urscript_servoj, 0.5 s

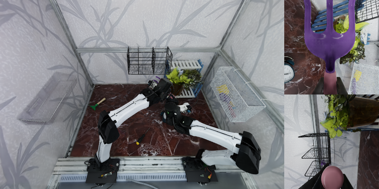R joints 51 72 49 7 60 105, 326 -132 295, 97 -18 -13, -13 4 -99, 25. L joints -52 113 113 -36 -17 -87, 382 -107 296, 71 -43 -56, 32 -51 80, 18. Camera -140 54 874, 65 0 -76, -1 -100 -1
servoj([0.8919, 1.2645, 0.8552, 0.1255, 1.0545, 1.8254]) # right
rq_move(185) # right
servoj([-0.9063, 1.9684, 1.9739, -0.6312, -0.3028, -1.5101]) # left
rq_move(205) # left

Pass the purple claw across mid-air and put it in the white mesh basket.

servoj([0.8873, 1.2612, 0.8571, 0.1384, 1.0406, 1.8265]) # right
rq_move(255) # right
servoj([-0.9055, 1.9677, 1.9674, -0.6411, -0.2968, -1.5040]) # left
rq_move(255) # left
